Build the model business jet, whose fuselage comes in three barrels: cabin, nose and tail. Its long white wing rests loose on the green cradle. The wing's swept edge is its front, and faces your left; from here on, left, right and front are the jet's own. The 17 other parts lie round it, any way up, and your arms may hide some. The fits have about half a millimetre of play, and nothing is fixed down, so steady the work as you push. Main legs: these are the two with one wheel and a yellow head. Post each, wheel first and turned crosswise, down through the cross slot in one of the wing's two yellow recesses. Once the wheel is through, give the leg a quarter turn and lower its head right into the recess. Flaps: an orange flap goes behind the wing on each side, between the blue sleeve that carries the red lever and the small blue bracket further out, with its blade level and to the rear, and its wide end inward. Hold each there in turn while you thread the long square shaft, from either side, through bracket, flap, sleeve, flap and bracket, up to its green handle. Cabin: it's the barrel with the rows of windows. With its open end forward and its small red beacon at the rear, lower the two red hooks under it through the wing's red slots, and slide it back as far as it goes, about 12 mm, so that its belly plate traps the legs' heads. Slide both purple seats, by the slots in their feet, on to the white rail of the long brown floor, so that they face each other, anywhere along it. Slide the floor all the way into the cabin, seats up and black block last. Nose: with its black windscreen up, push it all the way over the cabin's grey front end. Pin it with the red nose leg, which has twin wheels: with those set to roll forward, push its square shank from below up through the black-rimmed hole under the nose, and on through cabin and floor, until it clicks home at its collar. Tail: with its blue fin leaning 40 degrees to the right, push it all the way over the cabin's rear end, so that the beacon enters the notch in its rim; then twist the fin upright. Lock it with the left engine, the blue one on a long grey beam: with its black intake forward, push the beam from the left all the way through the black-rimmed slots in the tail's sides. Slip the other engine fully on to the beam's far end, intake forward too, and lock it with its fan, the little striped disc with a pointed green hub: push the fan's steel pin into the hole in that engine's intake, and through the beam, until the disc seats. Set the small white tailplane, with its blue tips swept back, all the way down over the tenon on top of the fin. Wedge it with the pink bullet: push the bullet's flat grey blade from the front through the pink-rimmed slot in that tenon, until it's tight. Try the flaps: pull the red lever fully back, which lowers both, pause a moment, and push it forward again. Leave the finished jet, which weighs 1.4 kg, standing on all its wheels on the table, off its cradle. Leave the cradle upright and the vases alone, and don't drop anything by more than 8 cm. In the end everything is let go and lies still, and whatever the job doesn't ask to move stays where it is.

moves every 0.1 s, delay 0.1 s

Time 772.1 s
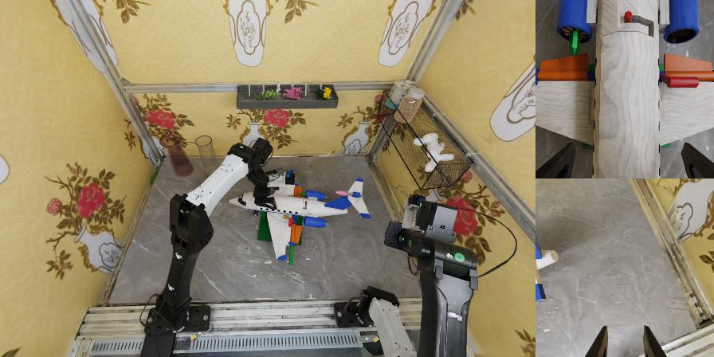C550 R598651321519579558595500468030 L510669363549587493487500401088

R496505493494499502500
R497505493495499502500
R498504494496500501500
R499503496
R499501498
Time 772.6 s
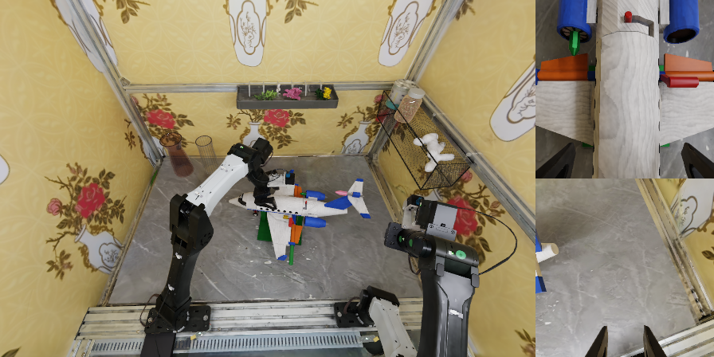C550 R597652320517582554595500469030 L510669363549587493487500401088

hold
hold
hold
hold
hold
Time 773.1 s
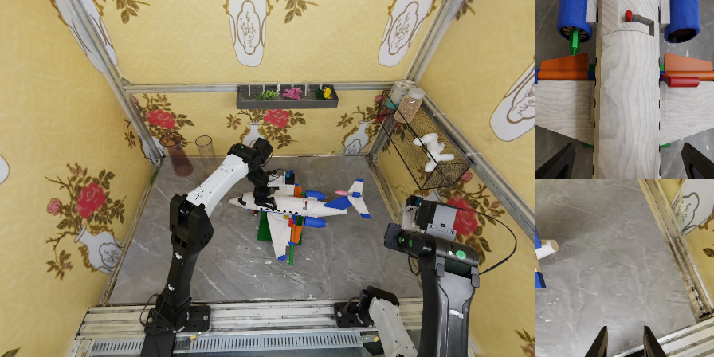C550 R597653319517583554595501469030 L510669363549587493487500401088

hold
hold
L505508499
L509515499
L512520499
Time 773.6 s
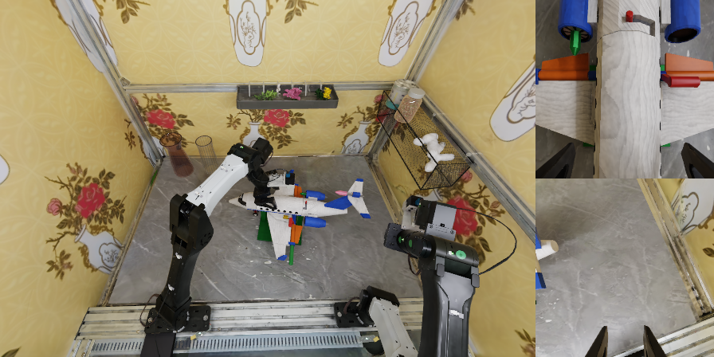C550 R597653319517583554595501469030 L510670364549587494487500401088

L510517497
L510515498500501499500
L508514499
L507514499
L506512498
